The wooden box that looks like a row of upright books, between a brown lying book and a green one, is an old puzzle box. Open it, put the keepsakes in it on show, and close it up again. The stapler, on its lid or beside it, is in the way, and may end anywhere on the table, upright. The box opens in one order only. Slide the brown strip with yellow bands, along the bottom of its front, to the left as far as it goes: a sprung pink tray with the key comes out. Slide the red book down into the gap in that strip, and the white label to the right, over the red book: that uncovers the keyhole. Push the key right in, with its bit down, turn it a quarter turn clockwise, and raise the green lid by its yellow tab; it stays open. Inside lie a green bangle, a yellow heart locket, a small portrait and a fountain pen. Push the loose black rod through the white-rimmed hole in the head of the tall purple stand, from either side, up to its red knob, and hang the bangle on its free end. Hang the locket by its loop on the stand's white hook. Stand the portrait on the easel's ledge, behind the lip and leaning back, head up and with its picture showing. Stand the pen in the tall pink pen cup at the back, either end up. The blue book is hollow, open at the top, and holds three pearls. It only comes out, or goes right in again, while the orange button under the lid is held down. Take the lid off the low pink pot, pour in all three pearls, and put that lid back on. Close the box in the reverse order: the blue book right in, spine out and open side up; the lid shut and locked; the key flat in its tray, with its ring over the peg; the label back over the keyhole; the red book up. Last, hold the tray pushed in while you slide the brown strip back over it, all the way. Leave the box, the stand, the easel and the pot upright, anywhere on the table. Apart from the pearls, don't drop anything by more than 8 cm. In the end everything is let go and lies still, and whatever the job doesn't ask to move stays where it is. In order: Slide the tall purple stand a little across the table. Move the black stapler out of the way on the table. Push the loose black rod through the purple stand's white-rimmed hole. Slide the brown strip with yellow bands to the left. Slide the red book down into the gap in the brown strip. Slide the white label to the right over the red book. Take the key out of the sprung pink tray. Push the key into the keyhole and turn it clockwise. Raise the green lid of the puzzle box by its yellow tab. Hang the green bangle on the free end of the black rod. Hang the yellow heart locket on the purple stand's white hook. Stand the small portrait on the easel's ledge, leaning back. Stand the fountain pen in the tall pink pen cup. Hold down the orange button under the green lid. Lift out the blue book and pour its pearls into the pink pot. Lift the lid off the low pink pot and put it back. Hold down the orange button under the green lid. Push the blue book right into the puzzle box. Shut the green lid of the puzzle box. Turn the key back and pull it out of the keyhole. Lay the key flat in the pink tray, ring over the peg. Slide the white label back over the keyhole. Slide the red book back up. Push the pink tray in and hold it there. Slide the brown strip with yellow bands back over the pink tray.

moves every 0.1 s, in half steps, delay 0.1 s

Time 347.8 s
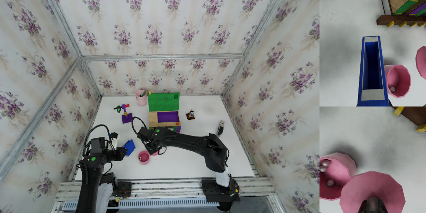C550 R493701329487598518582501557016 L453695326541575552590458490024

R427478472507506511490 L456474564540478530490
R445482476507506508490 L461468561537480525490
R459494480505506504490 L466464558536484522490
R469500488504506501490 L470464556535486518490
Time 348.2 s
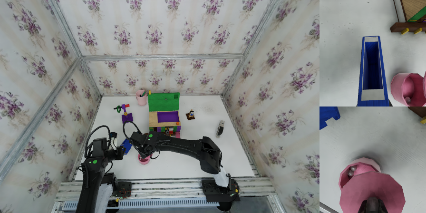C550 R482700324483597519582504556016 L449696329530575559595468493024

R471504492504506501490 L474462551534488515490
R473502491506504499490 L477460548533488514490
R481502495506504499490 L481460546530490511490
R484500500 L485460544529492508490
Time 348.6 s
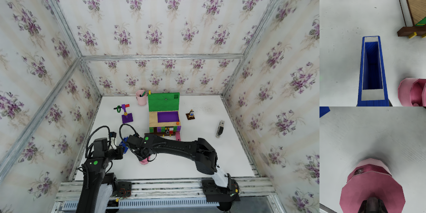C550 R480703323484597519583502556016 L448696330526575561596472494024

R492502504506502499490 L486460543528492507490
R491504505504502498490 L487462541526494506490
R491506505 L487460541526494506490
R489504504 L489460540526494506490
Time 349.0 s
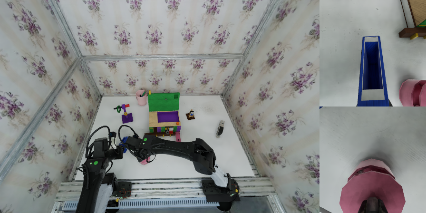C550 R480706323487597519583501556016 L447696330525575562596472495024

R492496504 L489460540526494506490
R489490504 L489460540526494506490
R490490502 L489460540526494506490
R492490504 L489460540526496506490
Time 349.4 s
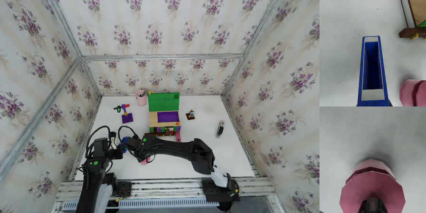C550 R480706323487597518583501556016 L447696330524575562596473495024

R492490504 L490462538526496506490
R492490504 L492466532523498503490
R492490504 L493470531520498504490
R492490504 L494472526519498502490
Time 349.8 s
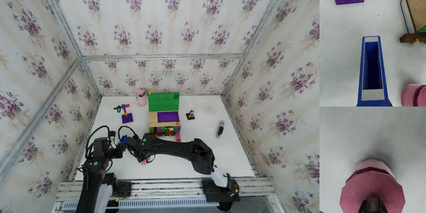C550 R480706323487597518583501556016 L446695332523572565596474495024

R492490504 L494474526517498504490
R492490504 L494474526516498503490
R492490504 L494474526516498503490
R492490504 L496474525516498503490
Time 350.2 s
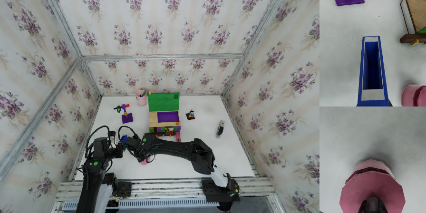C550 R480706323487597519583500556016 L446695332523572565597474495024

R490490502 L496474525516498503490
R490490502 L496474525516498503490
R492492501 L496474525516498503490
R492494501 L496474525517498501490
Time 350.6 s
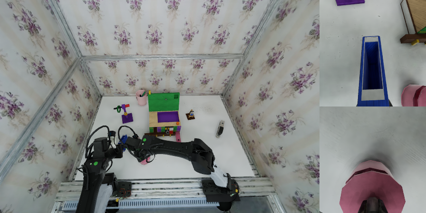C550 R480706323487597519583500555016 L446694332522572566597475495024

R493494499 L496476525516500503490
R494494501 L497478523514500501490
R494494501 L496478520514500501490
R494494501 L498480519514500501490
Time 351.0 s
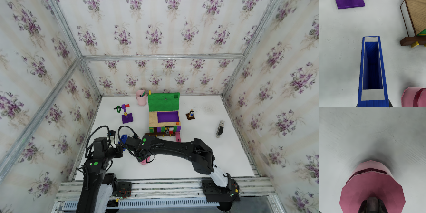C550 R480706323487597520583500555016 L446694333522571567597475495024

R494494501 L498480519512500502490
R494494501 L498480519512500502490
R494494501 L498480519512500502490
R494494501 L496480517512500502490
R494494501 L496480517512500502490
R494496501 L498480519512500502490
R497496500 L498480519512500502490
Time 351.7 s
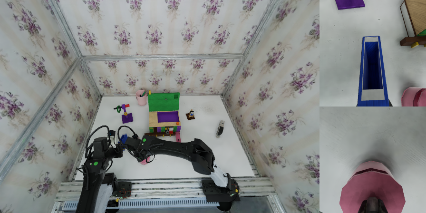C550 R479705323486597520583500555016 L446694333522571567597475495024

L498482519512500502490
L496482517512500502490
L498480519512500502490
R500502500 L498482519512500502490
R498504499 L498482519512500502490
R497510500500500497490 L496480517512500502490
R496514502 L496482517512500502490
R497520500499500494490 L498480519512500502490
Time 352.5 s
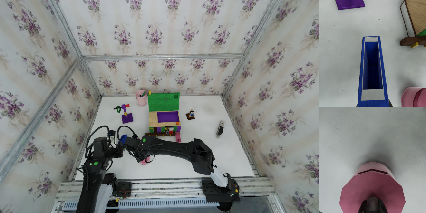C550 R478705323486597521583500555016 L446694333522571567597475495024

R500520500498500493490 L498482519512500502490
R500516500 L498480519512500502490
R503512500 L496482517512500502490
R507512498 L496482517512500502490
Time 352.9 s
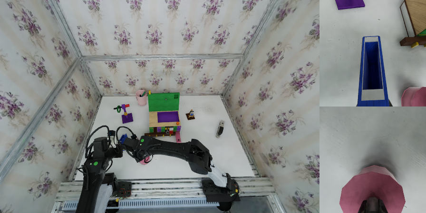C550 R477707324487597521583499555016 L446694333522571567597475495024

R507512498 L496482517512500502490
R507512498 L498480519512500502490
R507512498 L498482519512500502490
R507512498 L497482516512500502490
R507512498 L497484513510500500490
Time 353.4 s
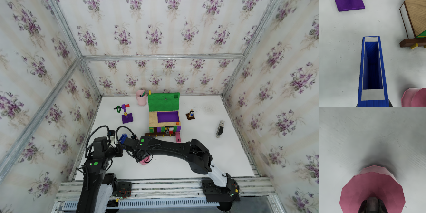C550 R477707324487597521583499555016 L446693333522570568597475495024

R507512498 L497486513509500502490
R507510498 L500486513509500502490
R507510498 L500486513509500502490
R507510498 L497486513509500502490
R507510498 L497486513509500502490
R507510498 L497486513509500502490
R507510498 L497486513507500501490
R507510498 L497486513507500501490
R507510498 L498486512507500501490
R507510498 L500486513510500500490
R507510498 L498486512510500500490
R507510498 L498486512509500502490
R507510498 L498488512507500501490
R507510498 L498488512507500501490
R506510499 L498488512507500501490
R506510499 L498488512507500501490
R506510499 L498488512507500501490
R506510499 L498488512507500501490
R506510499 L498488512507500501490
R507506498 L498488512507500501490
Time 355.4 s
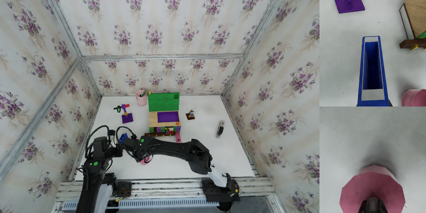C550 R477707324487597521583499555016 L446693334522570568597475494024

R506504499 L500488510507500501490
R507498498498500499490 L499492507
R505490497499500502490 L499494504
R507488498 L499496504
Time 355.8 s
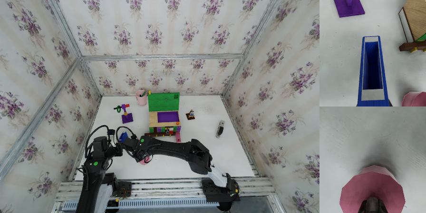C550 R477707324487597521583499555016 L446692335522568570597476494024

R507486498
R507486498
R507486498
R507486498
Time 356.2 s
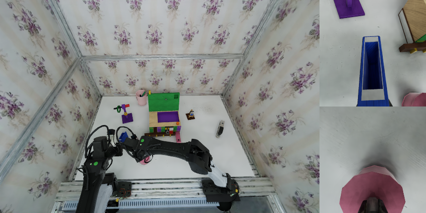C550 R477707324487597521584499555016 L446691335522568571597476494024

R507486498
R505486497
R505488497
R505488497
R505488497
R505488497
R505488497
R505488497
R504488495
R504488495
R503488497
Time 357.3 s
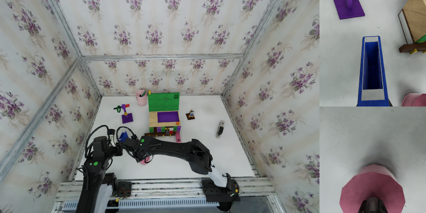C550 R478707323488597521584499555016 L446691335522568570597476494024

R501488498
R500488497
R498486499
R498488499
R498488499
R497488497
R498488499
R498488499
R498488499
R497488497
R497488497
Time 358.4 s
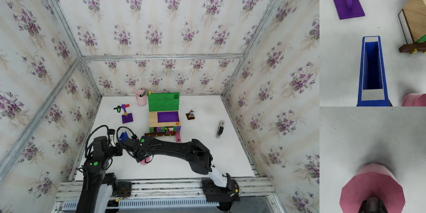C550 R479707323489597520584498555016 L446691335522568570597476494024

R496486499
R486484504504500508490
R485484503504500508490
R485484503502500510490
